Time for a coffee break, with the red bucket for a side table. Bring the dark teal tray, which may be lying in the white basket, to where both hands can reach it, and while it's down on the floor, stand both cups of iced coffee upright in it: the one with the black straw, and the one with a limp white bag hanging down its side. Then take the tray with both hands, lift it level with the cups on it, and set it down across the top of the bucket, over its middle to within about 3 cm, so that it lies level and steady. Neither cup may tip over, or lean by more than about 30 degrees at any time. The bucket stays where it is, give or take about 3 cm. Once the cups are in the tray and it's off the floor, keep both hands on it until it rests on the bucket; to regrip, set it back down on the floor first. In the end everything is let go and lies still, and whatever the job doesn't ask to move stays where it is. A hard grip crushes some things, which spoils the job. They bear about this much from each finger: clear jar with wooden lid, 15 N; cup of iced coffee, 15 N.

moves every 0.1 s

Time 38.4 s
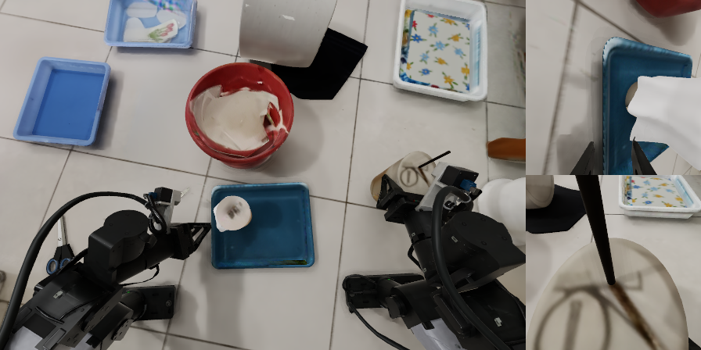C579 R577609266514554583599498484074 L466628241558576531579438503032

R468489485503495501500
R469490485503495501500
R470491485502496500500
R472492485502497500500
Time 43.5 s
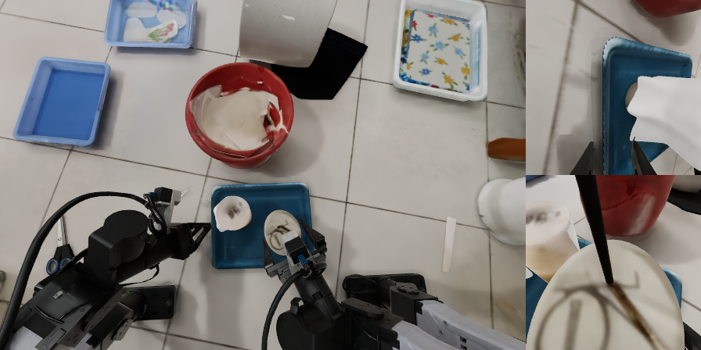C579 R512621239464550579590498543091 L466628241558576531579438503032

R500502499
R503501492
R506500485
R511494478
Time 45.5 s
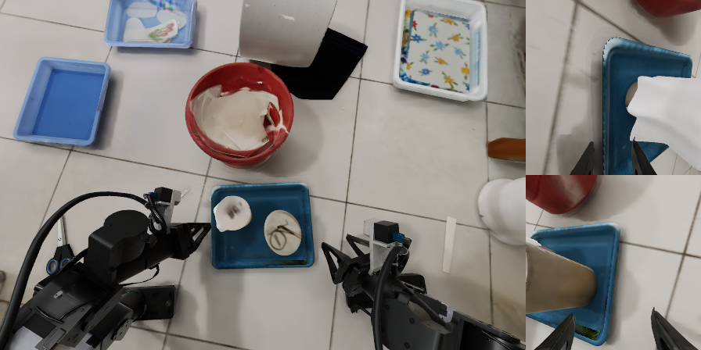C579 R542617234462574556592537513067 L466628241558576531579438503032

R486513508480490506495
R483514508478489507495
R481511507479490509495
R480503505483491511495
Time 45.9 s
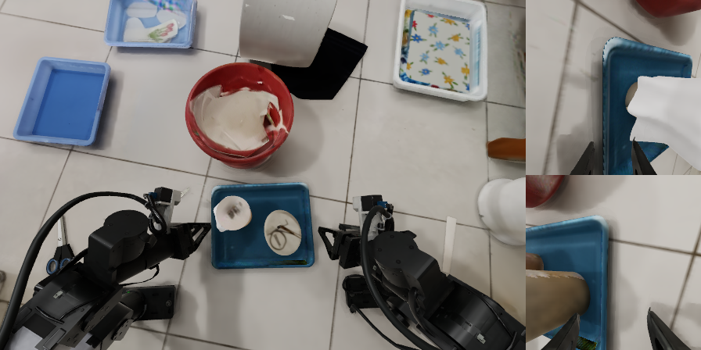C579 R541625240461584539591541503060 L466628241558576531579438503032

R480497504489492511495
R481493506494493511495
R484491507497495510495
R487492507498497508495
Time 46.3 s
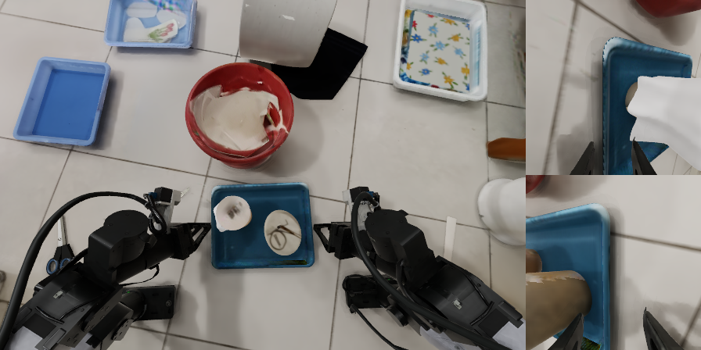C579 R539628241456585529589545502052 L466628241558576531579438503032

R489493507499498507495
R490494507499498507495
R492496507498499506495
R493497505498498506495
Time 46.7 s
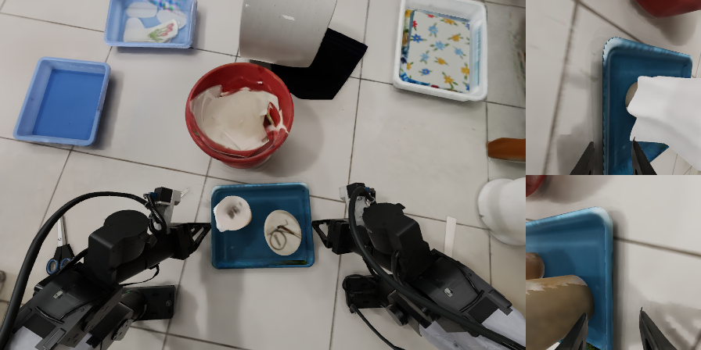C579 R537629243454585528588547501045 L466628241558576531579438503032

R493495504499498505495
R493493502500498505495
R494492502500499505495
R494492502500499505495
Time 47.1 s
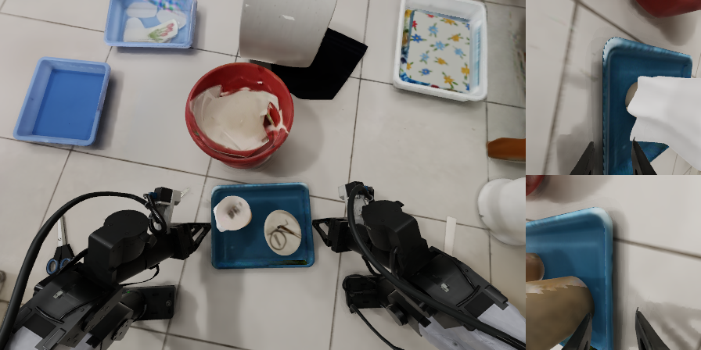C579 R537630243454584527588548501037 L466628241558576531579438503032

R495492502500499505495
R495492502500499504495
R495493502500499504500
R496494502501499503500
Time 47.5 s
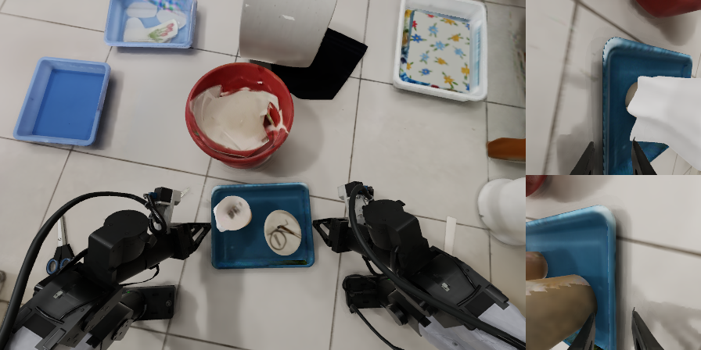C579 R536629243451584526587550501032 L466628241558576531579438503032

R497494503
R498495503
R499495503
R499496502
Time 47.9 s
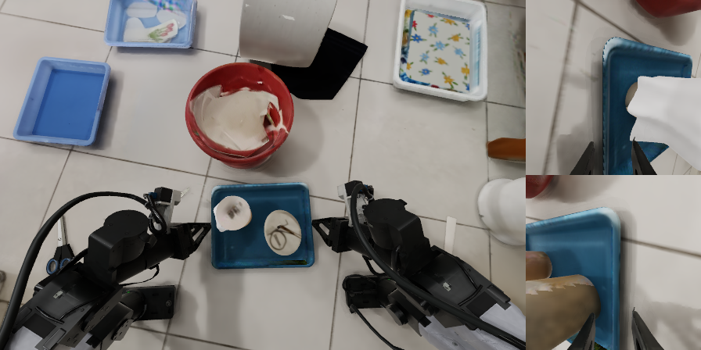C579 R536628243450583526586551502032 L466628241558576531579438503032

R500498501
R500499501
hold
hold
R497506502 L501507501
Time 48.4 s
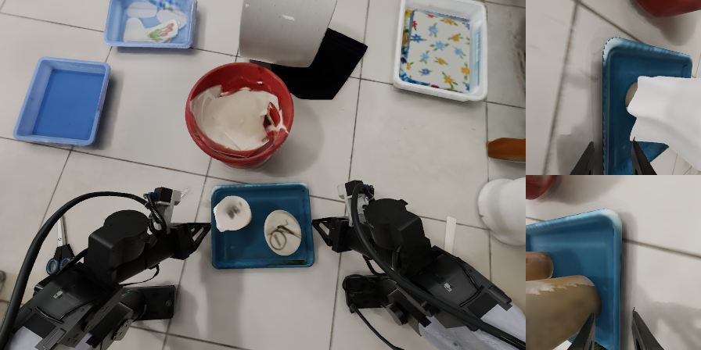C579 R535628244449582527585552503032 L466628242558575531579438503032

R494512502 L502514503500499500500
R497515499 L500516499
R499522493495501497500 L500520494496498502500
R499525490495501496500 L503517494497499501500
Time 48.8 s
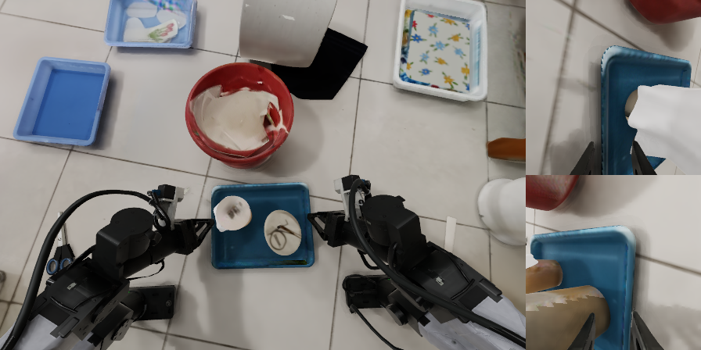C579 R532627247446579530584555506032 L468630244559574533578437503032

R500528488494501496500 L504518494497499502500
R503528487494502495500 L503517493497500502500
R505524488494502495500 L501514493497500502500
R505524489495502495485 L500513493497500502485
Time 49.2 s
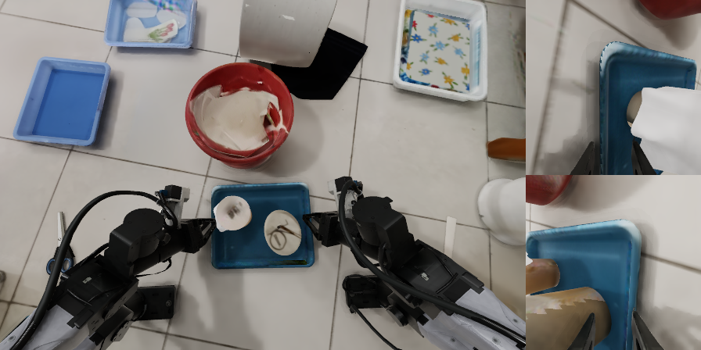C579 R530630247446579529583555505028 L469633244558574533578437503028

R504524490495502495485 L501513494498500501485
R505524489495502495493 L501512494498500501493
R506523488495502495493 L502512493497500501493
R506523488495502495493 L502511493497500501493
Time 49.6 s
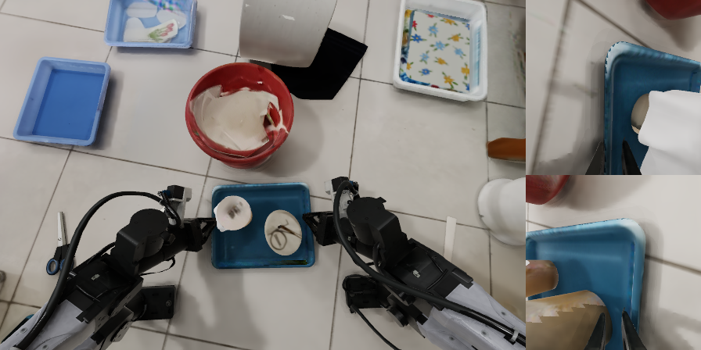C579 R529632247446579529583555505012 L470635244557575534579438504013

R507521489495502495500 L501509493
R508520489495502495500 L501506493
R509518489496502495500 L500506492
R509518489496501495500 L500506492
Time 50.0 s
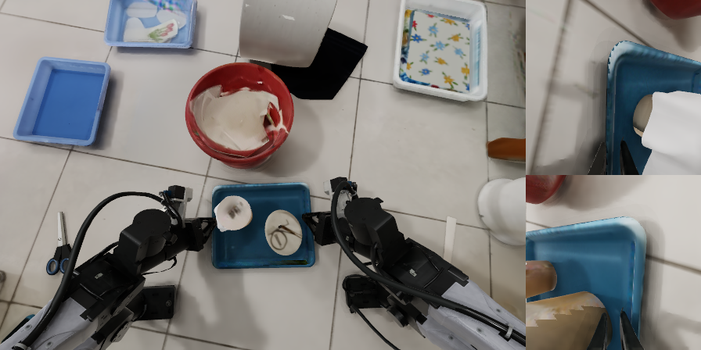C579 R529633247447579529584555505010 L470636244557575534579438505011

R509518489496501495500 L500506493
R508517489496501495500 L500504494
R506513492497501496500 L500503496
R504508496498501498500 L500502497
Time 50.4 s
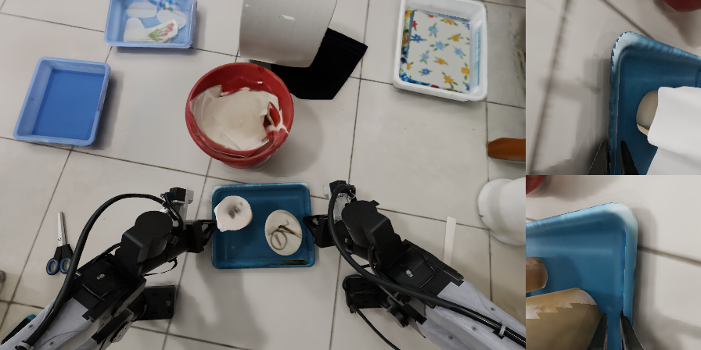C579 R529635245448581528585553503010 L470637243557576532579439505011

R505507497 L500501498
R505506497
R505506497
R504506497
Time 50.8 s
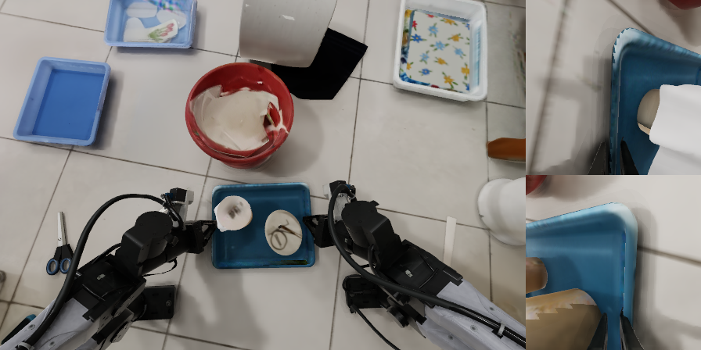C579 R529635245448581528585553503010 L470637242557576532579438505011

R504506497
R504498497
R503490497
R506482499
R506475503
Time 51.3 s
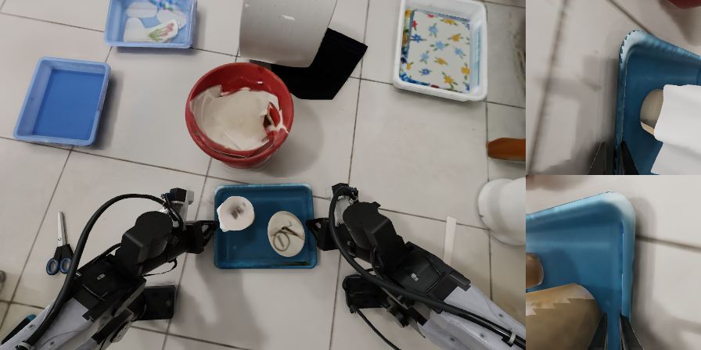C579 R532635242451584524587550500010 L470637242557576532578438505011

R504476507503500502520
R503479511505500503520
R506484511505500502509
R509488511505500500500 L498501502
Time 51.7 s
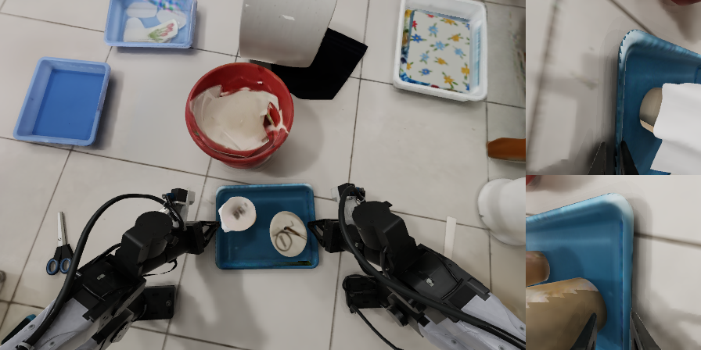C579 R534633241452584523587550499029 L471637242559575531578437505011

R506489510505499501500 L498501502
R499486510506498503500 L498501501
R497485508505498504500 L498501501
R496486506504498504500 L498501502
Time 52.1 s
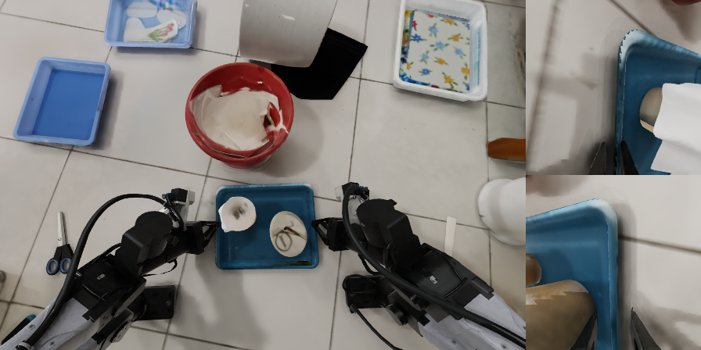C579 R537633242453585524588548499029 L471637242559575531578437505011

R495486506504498504500 L498501502
R494486507504498504500 L498501501
R494485507505499504500
R494487506504499504500
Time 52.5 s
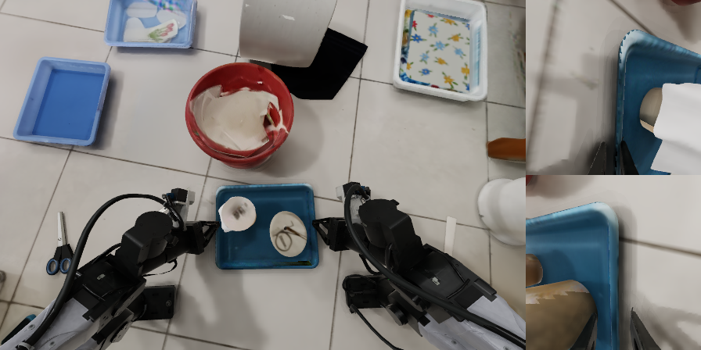C579 R537632243453584525587549500029 L471637242559575531578437505011

R495489505503499504500
R495492504502499503500
R495492504
R496494503
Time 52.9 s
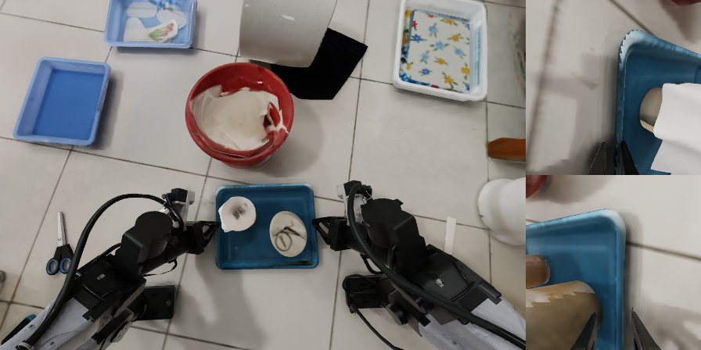C579 R536630244451583527586551501029 L471637242559575531578437505011

R497496502
R499498501
R499499501
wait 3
R502506498500501500500 L500500500
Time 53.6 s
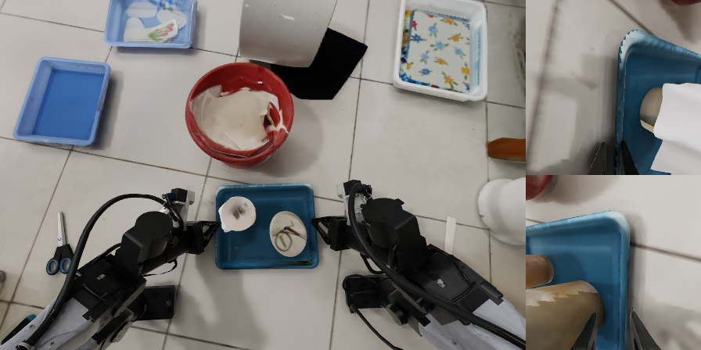C579 R535630244450582527586552502029 L471637242558575531578437505011

R504511495 L501500500
R506513493
R506520490496502498500 L502500500
R503522491496502497500 L503500499
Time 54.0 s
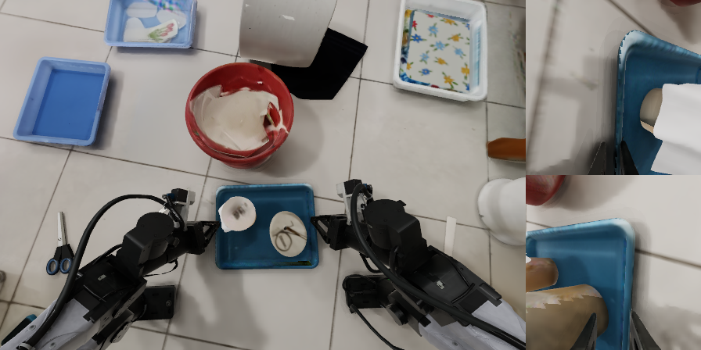C579 R535629245448580530584554504029 L471637242558575532579438504011

R503523490496502497500 L503500499500501500500
R504525488494502496500 L504500498
R504524488494501495500 L505500498
R503523489495501495490 L506500497
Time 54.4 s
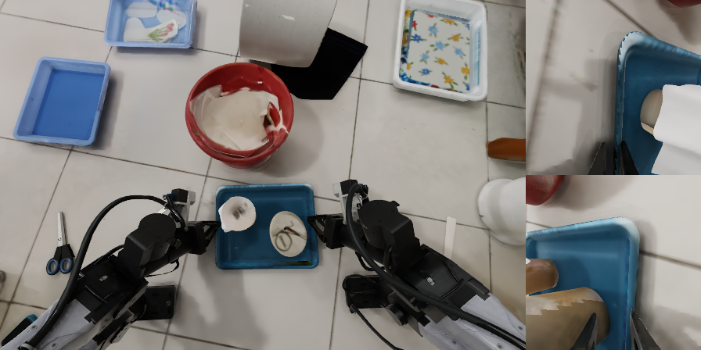C579 R533631245447579530584555504026 L471637242556576533579439504011

R503523489495502495490 L507500496
R505522489495502495489 L506499496498502498500
R507521489495502495493 L506499496498503498500
R508519490495502495500 L506499496498503498500
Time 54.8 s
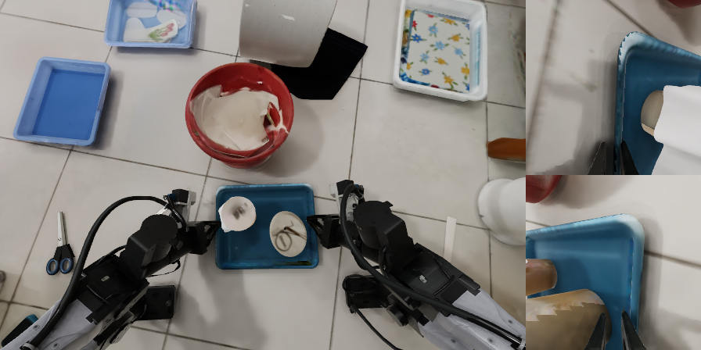C579 R532632245447579530583555504013 L471637242556576533580440505011

R509518490496502495500 L506499496498503498500
R509518490496502495500 L506499496498503498500
R508517490496502495500 L505498496498503498500
R507513492497501496500 L505498496498503498500
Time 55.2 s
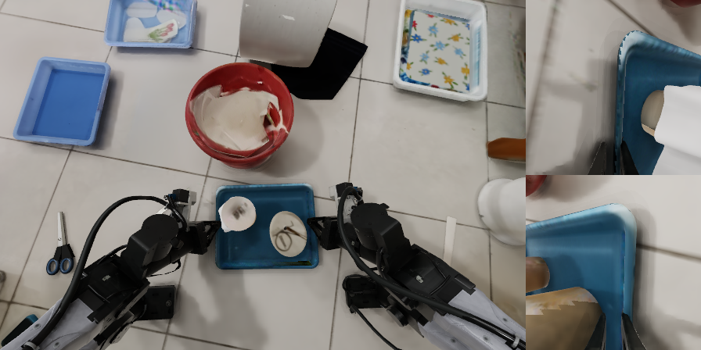C579 R532635244448581528584554502013 L472637242556576533580440505011

R505509495498501497500 L505498497499503498500
R506508496498501497500 L504498498499502498500
R506508496498501497500 L503497498
R506507497498501497500 L503497499
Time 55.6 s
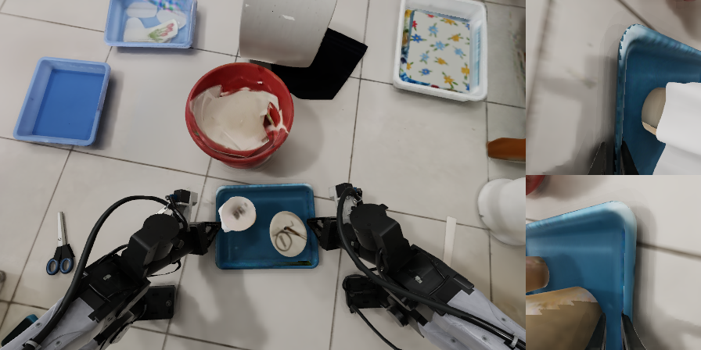C579 R532635243448581528584554502012 L472638241556577531579439505011

R505507497498501497500 L503497501
R505506497499501497500 L502497502
R505506497499501497500 L502497502
R506506498499501497500 L501497502
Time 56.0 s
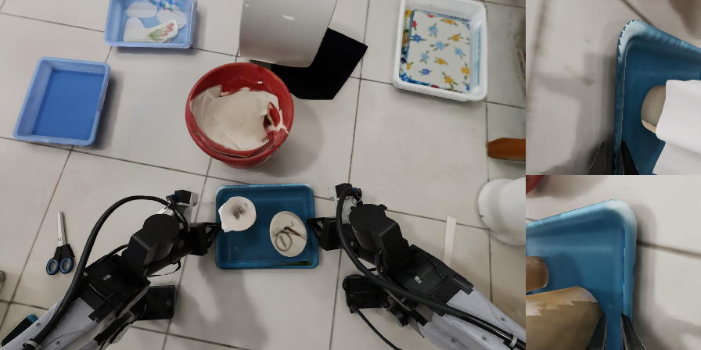C579 R532635243448581528584554502012 L472638241557576530579439505011

R506506498 L501497502
R506506498 L501497502
R505506498 L501497502
R505506498 L501497502
R506506498 L501497502
R506506498 L501498502
R505506498 L501498502
R505506498 L501498502
R506506498 L501499501
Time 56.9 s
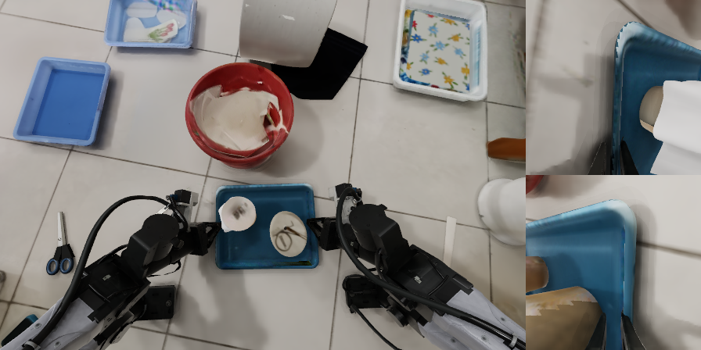C579 R532635243448581528584554502012 L472637241557576531579439504011

R506506498 L500499501
R505506498
R505506498
R506506498
R506506498
R502500499
R498495500
R498485501
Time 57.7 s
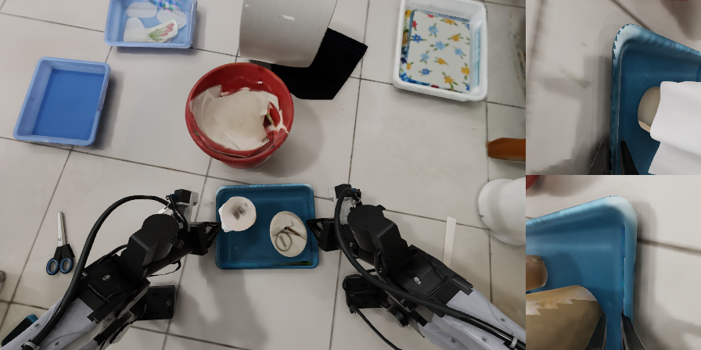C579 R532635242450582527585552501012 L473637241558576531579438504011

R499476503
R501473505
R500471509505500504500
R504475511506500505515
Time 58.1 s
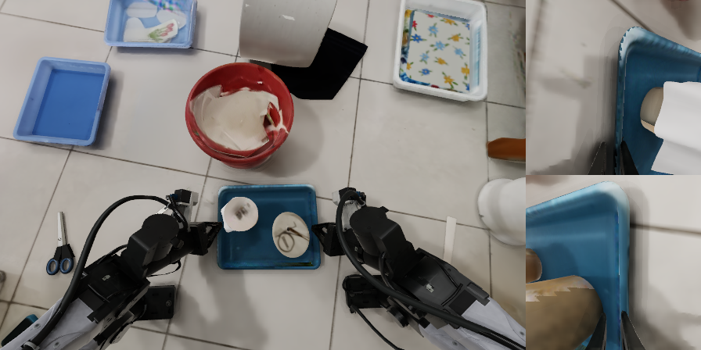C579 R535633240454585524588548497016 L473637241558576531579438504011

R507479513506499505515
R505482511505498504507
R499486509505496505506
R495489507505496506506
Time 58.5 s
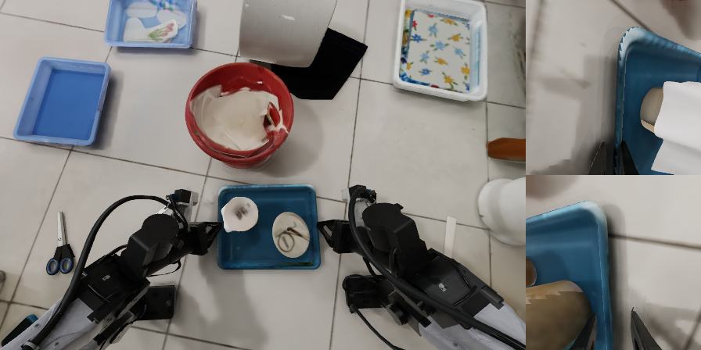C579 R540633241457586526589546496031 L473637241558576531579438504011

R494490506504496507500
R492492504503496507500
R489493504503496507500
R488495504503496506500
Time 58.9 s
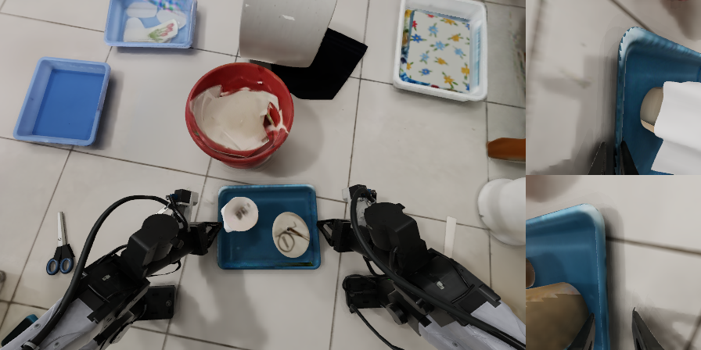C579 R540634242456585527588547497032 L473637241558576531579438504011

R489495503502497506500
R489495502502497505500
R487495502502497505500
R488494502502497505500
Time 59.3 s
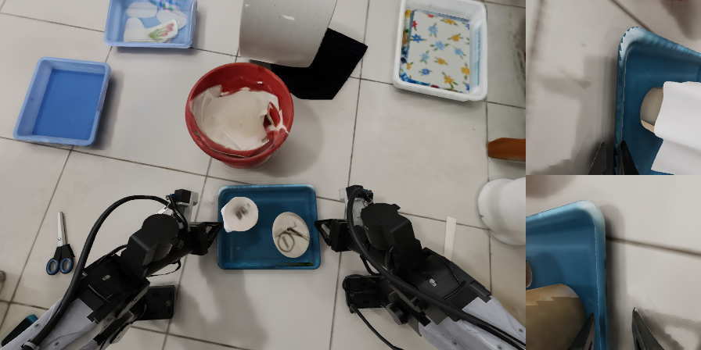C579 R539636242455585527588547498032 L473637241558576531579438504011

R490493502501498505500
R491491503501498505500
R490490504502498505500
R490489504502498505500
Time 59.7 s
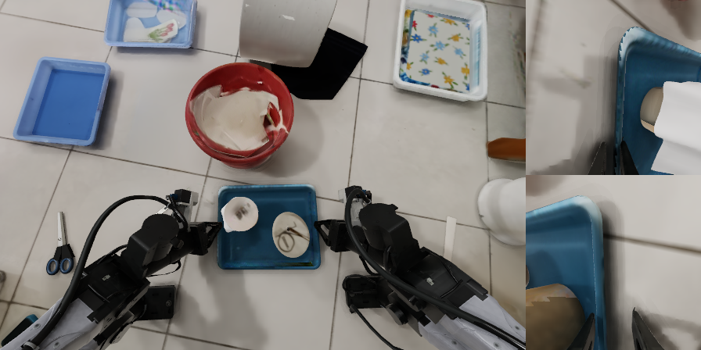C579 R539637242455585527588547498032 L473637241558576531579438504011

R490489504502498505500
R492490504502498505500
R492490504502498505500
R493491503501499504500
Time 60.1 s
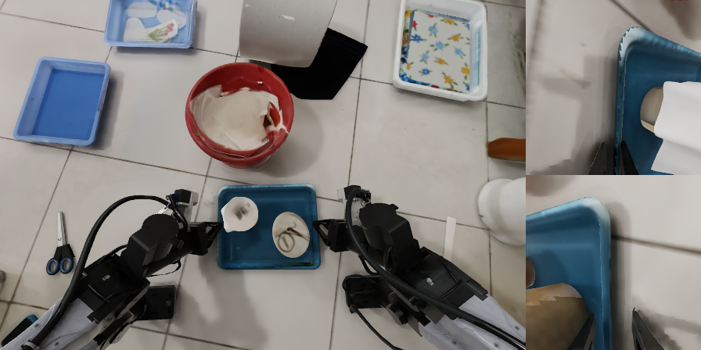C579 R538636242453584526587549499032 L473637241558576531579438504011

R495492503
R497493504
R498494504
R499496503
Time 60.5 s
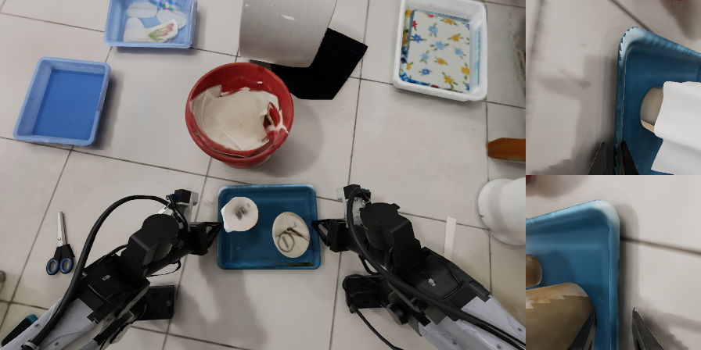C579 R537634242451583527586551500032 L473637241558576531579438504011

R500498502
hold
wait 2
R500503500500500499493
R500505500500500499493
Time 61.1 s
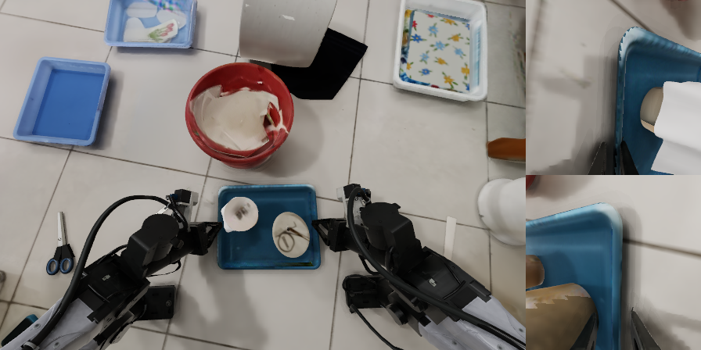C579 R537634243450582528586552501027 L473637241558576531579438504011

R499507500500500499489
R500510499499500499492
R502512496
R503512494498500497500
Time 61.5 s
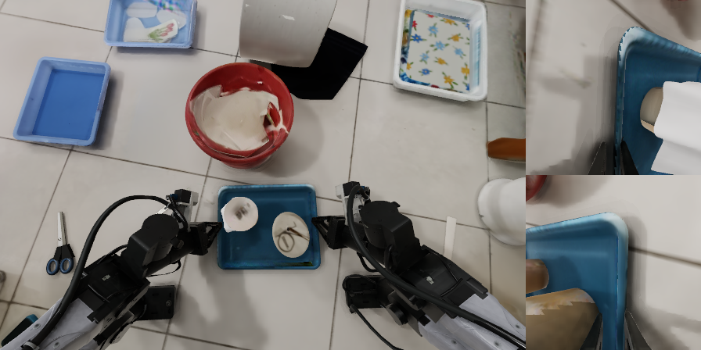C579 R536633244449581529585553501018 L473637241558576531579438504011

R503511494498500497500
R503511494498500497500
R503511494497500498500
R503511494497500498500
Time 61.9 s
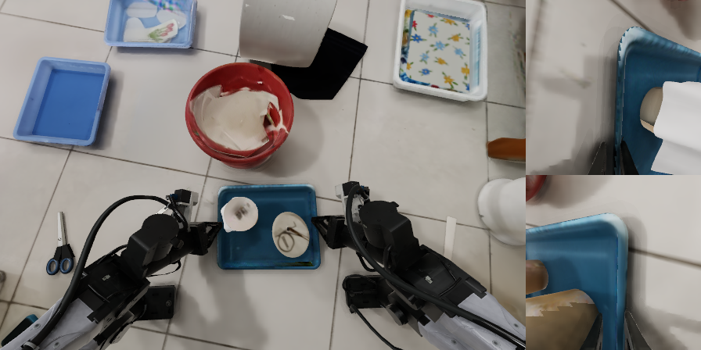C579 R536634245450581529585552501018 L473637241558576531579438504011

R504510493497500498500
R504508493
R503506496
R502503498
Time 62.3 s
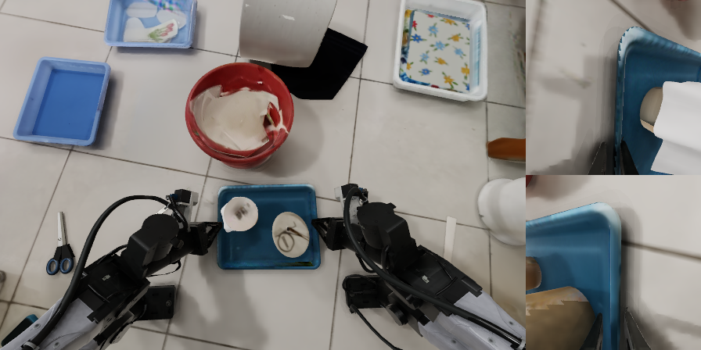C579 R536636243450582528586552500018 L473637241558576531579438504011

R501502499
hold
hold
R501501500500500500492 L502500500
R501501500500500500492 L504500500
